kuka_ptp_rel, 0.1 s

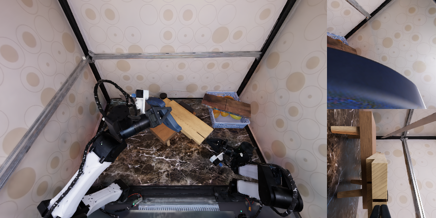R joints -11 73 5 66 -70 -92, 246 -191 161, 51 86 -1, 1 0 100, 0. L joints -39 58 78 -20 21 -52, 217 61 483, 52 -86 -1, -52 -33 79, 28. Camera -121 74 891, 65 0 -76, -1 -100 -1

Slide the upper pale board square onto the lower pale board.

R: PTP_REL {A1 0.34, A2 0.13, A3 0.07, A4 0.16, A5 0.74, A6 0.03}
L: GRIP(0.0)
